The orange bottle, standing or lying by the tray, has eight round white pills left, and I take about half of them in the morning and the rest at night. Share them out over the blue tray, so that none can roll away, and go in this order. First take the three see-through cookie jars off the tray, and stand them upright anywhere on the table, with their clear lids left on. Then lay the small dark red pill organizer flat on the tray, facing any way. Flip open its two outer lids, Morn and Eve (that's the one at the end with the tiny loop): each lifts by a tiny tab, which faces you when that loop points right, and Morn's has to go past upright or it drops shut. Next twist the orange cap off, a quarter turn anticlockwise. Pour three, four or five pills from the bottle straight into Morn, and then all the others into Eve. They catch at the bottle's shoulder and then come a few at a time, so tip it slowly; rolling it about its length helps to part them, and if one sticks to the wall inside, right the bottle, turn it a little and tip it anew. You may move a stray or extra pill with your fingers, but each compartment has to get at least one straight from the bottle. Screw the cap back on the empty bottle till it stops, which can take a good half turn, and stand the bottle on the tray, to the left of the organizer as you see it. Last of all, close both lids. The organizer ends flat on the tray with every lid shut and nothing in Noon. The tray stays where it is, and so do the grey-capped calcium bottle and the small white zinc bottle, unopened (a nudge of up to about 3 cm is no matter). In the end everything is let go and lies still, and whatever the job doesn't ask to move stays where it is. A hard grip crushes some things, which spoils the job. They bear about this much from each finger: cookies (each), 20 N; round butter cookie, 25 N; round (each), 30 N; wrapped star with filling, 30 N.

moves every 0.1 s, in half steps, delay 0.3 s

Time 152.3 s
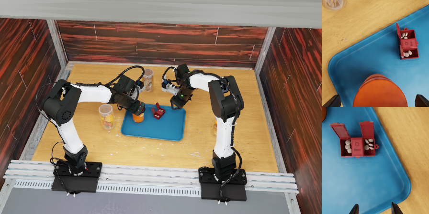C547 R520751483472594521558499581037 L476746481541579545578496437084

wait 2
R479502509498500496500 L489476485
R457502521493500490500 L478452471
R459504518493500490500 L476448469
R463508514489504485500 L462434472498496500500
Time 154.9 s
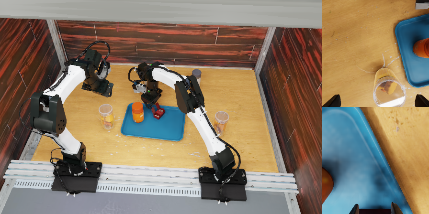C547 R490764494493600503557501582037 L437720480517590540592500460084

R539458490508502498500
R543472489506502498500
R544484491506502498500
R546490491506502498500
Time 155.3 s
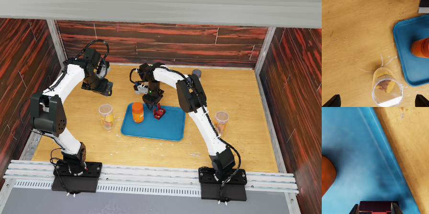C547 R492762491493600503557502582037 L437718480519590539592498461084

R542492494508500498500
R538492496508500500500
R528486500510500499500
R524486503510500499500
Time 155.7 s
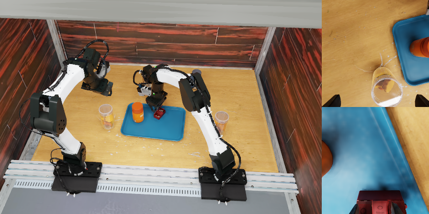C547 R497763488494600502557502582037 L437718480520590539592497461084

R522488505508500500500
R522486505508500500500
R522486505508500498500
R522488505506500498500
